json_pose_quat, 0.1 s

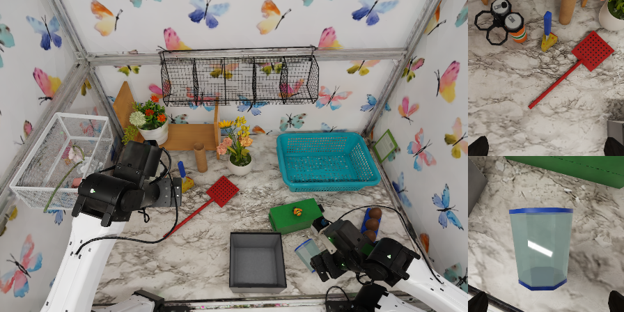R 134 -206 104, 36 18 -91, 45 -89 1, 92. L 235 253 326, 57 0 -82, -1 -100 -1, 92. Camera -132 63 886, 65 -1 -76, -2 -100 -1
{"right": {"position": [0.134, -0.206, 0.104], "rotation": [0.045, -0.951, -0.229, -0.202], "gripper": 0.092}, "left": {"position": [0.235, 0.253, 0.326], "rotation": [0.002, -0.954, 0.005, -0.301], "gripper": 0.092}}

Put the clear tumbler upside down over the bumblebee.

{"right": {"position": [0.132, -0.199, 0.097], "rotation": [0.060, -0.952, -0.227, -0.199]}, "left": {"rotation": [0.001, -0.953, 0.005, -0.302]}}
